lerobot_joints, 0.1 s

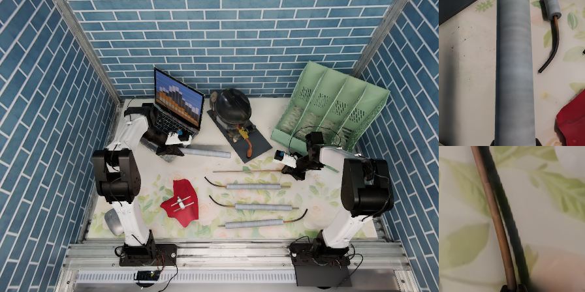R joints -1 105 57 -34 -29 -72, 327 -230 19, 12 49 -86, 96 -28 -2, 6. L joints 0 116 96 -76 40 101, 364 198 133, -9 -63 -77, -99 15 0, 18. Camera -90 36 935, 51 1 -86, 0 -100 -2
{"right_j1.pos": -0.8, "right_j2.pos": 104.9, "right_j3.pos": 56.6, "right_j4.pos": -34.0, "right_j5.pos": -29.5, "right_j6.pos": -72.5, "right_grip.pos": 7, "left_j1.pos": 0.3, "left_j2.pos": 116.1, "left_j3.pos": 95.7, "left_j4.pos": -76.0, "left_j5.pos": 39.5, "left_j6.pos": 100.7, "left_grip.pos": 20}

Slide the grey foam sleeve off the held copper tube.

{"right_j1.pos": -0.4, "right_j2.pos": 105.7, "right_j3.pos": 56.2, "right_j4.pos": -31.9, "right_j5.pos": -28.6, "right_j6.pos": -71.0, "right_grip.pos": 26, "left_j1.pos": -5.9, "left_j2.pos": 111.7, "left_j3.pos": 93.6, "left_j4.pos": -75.5, "left_j5.pos": 40.7, "left_j6.pos": 93.4, "left_grip.pos": 0}
